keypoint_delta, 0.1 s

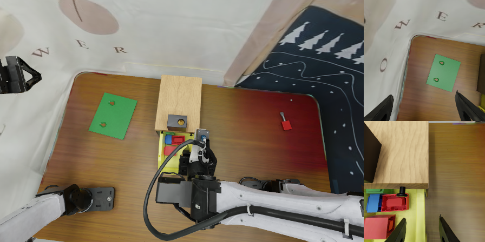R 52 538 61, 2 73 68, 100 4 -7, 40. L -349 322 186, -3 88 47, 100 -1 7, 81. Camera 609, 2 96 27, 100 -2 0

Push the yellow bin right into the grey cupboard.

R499499500495500499504500500 L515535510472502511487502478
